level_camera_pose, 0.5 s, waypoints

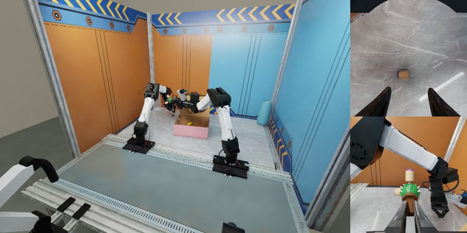R -6 392 1231, -85 -5 52, 52 -17 84, 14. L -30 572 1474, 35 91 23, 59 -3 -81, 66. Camera 634, 0 39 92, 100 0 0
R498598558415495552552483584014 L493643618535591523559497419066

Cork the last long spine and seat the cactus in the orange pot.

R498598558415495552552483584000 L493655624533591523558500418066
